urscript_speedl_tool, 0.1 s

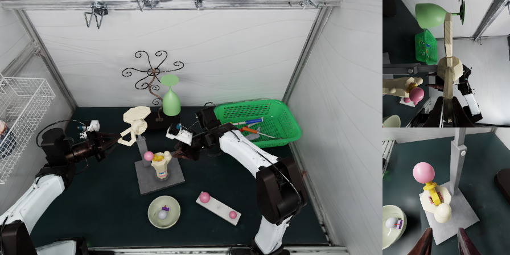R -56 694 474, -78 62 8, 13 3 99, 35. L -253 603 467, 85 8 52, 9 -100 0, 14. Camera 878, 0 76 65, 100 0 0

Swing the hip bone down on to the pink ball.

speedl(in_tool([0.000, 0.000, 0.000, 0.00, 0.00, 0.00]), a=5) # right
rq_move(161) # right
speedl(in_tool([-0.055, -0.026, -0.008, -0.09, -0.17, 0.66]), a=5) # left
rq_move(231) # left
